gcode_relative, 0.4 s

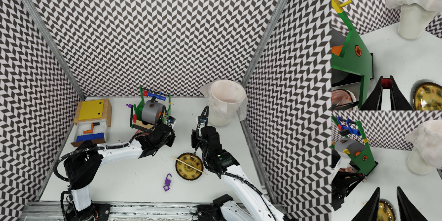R 318 -208 212, 86 15 -50, 17 -98 1, 35. L 364 -85 130, 72 -43 -55, -53 -85 -2, 15. Camera -103 -68 887, 63 2 -78, 1 -100 -1

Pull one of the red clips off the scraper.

T1 G91 G1 X0.0 Y0.0 Z0.0 A0.0 B0.0 C0.0 S35.7
T2 G91 G1 X7.4 Y-25.1 Z-40.7 A-0.4 B-0.5 C-1.7 S0.0
